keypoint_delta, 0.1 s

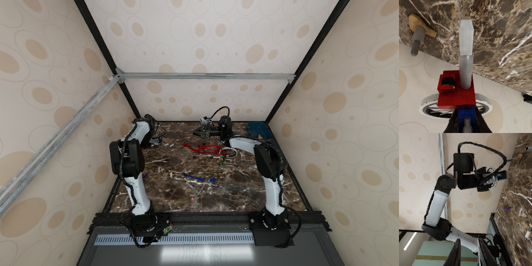R -22 544 465, -100 -1 -8, -1 100 9, 22. L -381 677 449, -55 83 -4, 39 22 -89, 13. Camera 793, 1 76 65, 100 -1 0

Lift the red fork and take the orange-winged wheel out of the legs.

R496496499501501494500492495 L509499509497501547509502523
